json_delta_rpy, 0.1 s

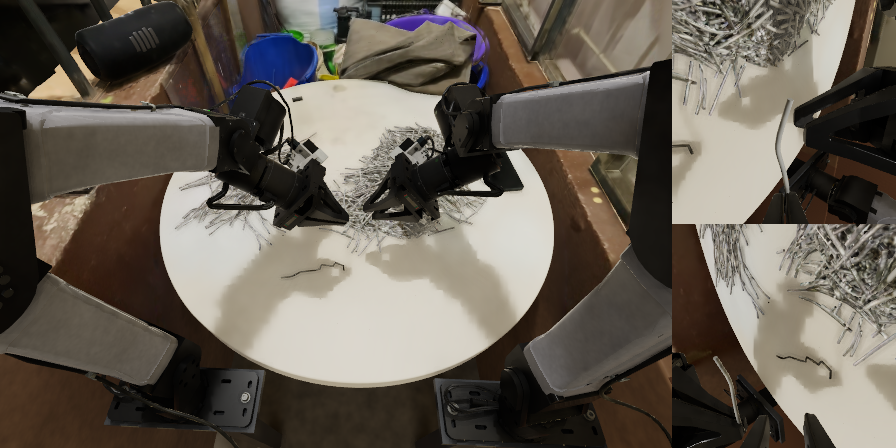R 274 -36 113, -2 76 -64, -7 -64 -76, 23. L 246 19 129, 0 -78 -62, 3 -62 78, 3. Camera -84 -2 549, 60 5 -80, 5 -100 -3

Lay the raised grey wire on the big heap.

{"right": {"position": {"x": 0.2, "y": -0.1, "z": -0.3}, "rotation": {"roll": 0.0, "pitch": 0.0, "yaw": -0.2}, "grip": 0.26}, "left": {"grip": 0.00}}
